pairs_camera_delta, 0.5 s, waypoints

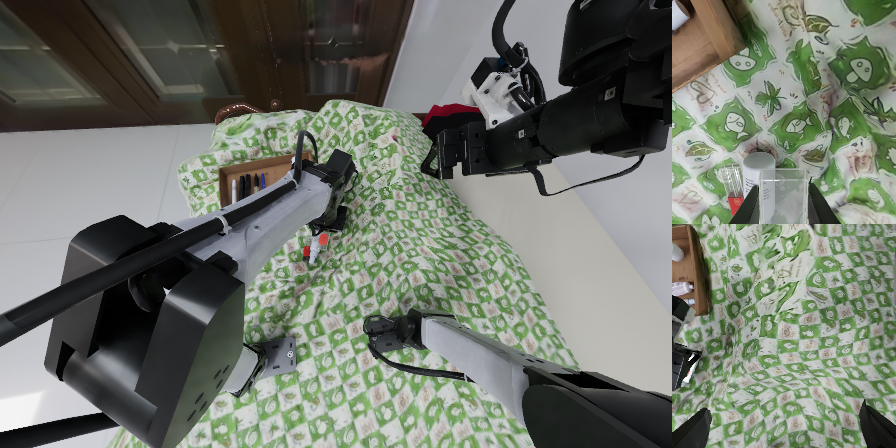R 200 -103 326, -14 -6 99, 98 -11 14, 92. L -27 4 536, 2 28 96, 98 18 -7, 27. Camera 568, 7 -40 -91

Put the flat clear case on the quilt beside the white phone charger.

R: position x=+0 y=+0 z=+0 rotation rx=+0.1 ry=+0.0 rz=+0.0 grip=+1 | L: position x=-154 y=+78 z=-48 rotation rx=-1.1 ry=-1.6 rz=+1.8 grip=-10
